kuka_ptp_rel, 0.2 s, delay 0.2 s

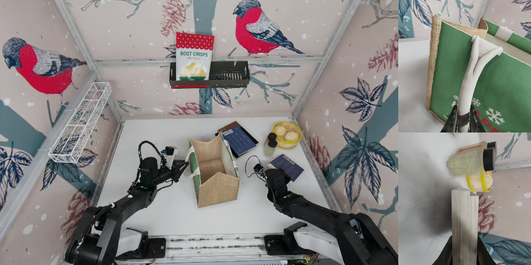R joints 21 64 14 14 46 -51, 287 -325 93, 77 -47 -43, 27 -38 89, 23. L joints -15 73 23 33 37 -7, 310 121 168, 59 -77 -26, -70 -64 31, 13. Camera -121 56 899, 64 0 -77, -2 -100 -2

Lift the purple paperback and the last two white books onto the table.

R: PTP_REL {A1 -0.02, A2 1.48, A3 -0.70, A4 2.76, A5 0.27, A6 -0.09}
R: GRIP(57.1)
L: GRIP(0.0)
